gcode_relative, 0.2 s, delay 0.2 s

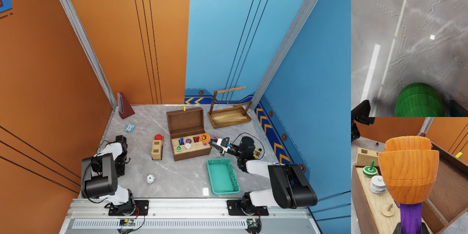R 301 -140 158, 47 88 -10, 82 -38 43, 19. L 195 419 17, -13 39 -91, 96 27 -3, 86. Camera -127 59 879, 65 1 -76, 0 -100 -1

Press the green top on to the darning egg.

T1 G91 G1 X0.0 Y0.0 Z0.0 A0.0 B0.0 C0.0 S0.0
T2 G91 G1 X-0.4 Y0.3 Z0.0 A0.1 B-0.2 C0.0 S86.5
